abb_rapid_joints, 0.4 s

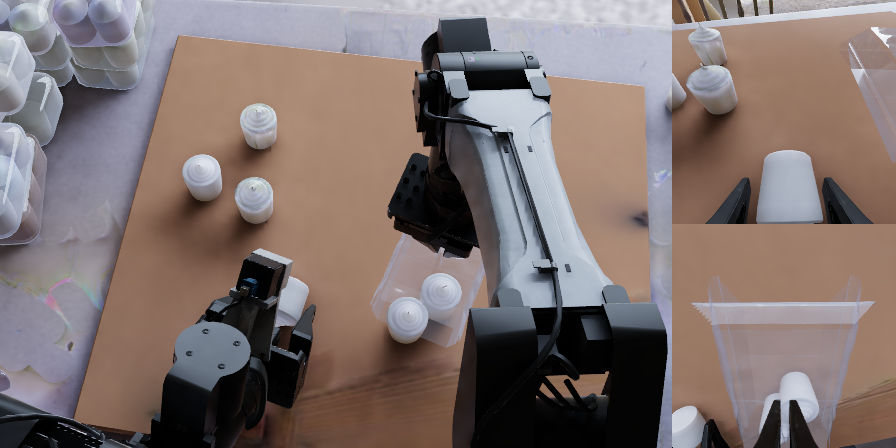R joints 8 119 99 -71 0 26, 391 -95 84, -1 0 -100, -30 -95 1, 8. L joints -16 96 11 56 0 -1, 331 55 32, 84 -25 -47, -27 -96 2, 54. Camera 54 -27 806, 43 5 -90, 11 -99 0
T_ROB_R: MoveAbsJ [8.3,118.8,99.3,-71.3,0.3,25.6], vmax, fine, tool0;
T_ROB_R: g_MoveTo 7.9;
T_ROB_L: MoveAbsJ [-15.8,95.5,11.4,55.7,0.4,-1.0], vmax, fine, tool0;
T_ROB_L: g_MoveTo 53.9;

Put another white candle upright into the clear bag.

T_ROB_R: g_MoveTo 0.0;
T_ROB_L: MoveAbsJ [-16.5,96.0,11.8,56.4,-1.0,-1.1], vmax, fine, tool0;
T_ROB_L: g_MoveTo 53.7;
